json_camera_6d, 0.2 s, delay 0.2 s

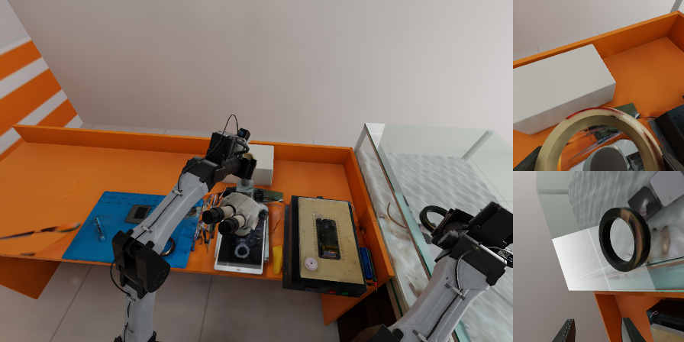R 515 137 616, 50 -10 86, -37 87 32, 36. L -43 -34 810, 37 -14 92, 88 37 -29, 81. Camera 875, 3 -68 -73
{"right": {"position": [0.515, 0.137, 0.616], "rotation": [0.782, 0.476, -0.403, -0.367, 0.874, 0.319], "gripper": 0.036}, "left": {"position": [-0.043, -0.034, 0.810], "rotation": [0.300, -0.918, -0.259, 0.881, 0.371, -0.294], "gripper": 0.081}}

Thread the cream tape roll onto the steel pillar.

{"right": {"position": [0.515, 0.137, 0.616], "rotation": [0.781, 0.476, -0.404, -0.367, 0.874, 0.319], "gripper": 0.036}, "left": {"position": [-0.038, -0.036, 0.800], "rotation": [0.297, -0.915, -0.272, 0.874, 0.375, -0.308], "gripper": 0.053}}
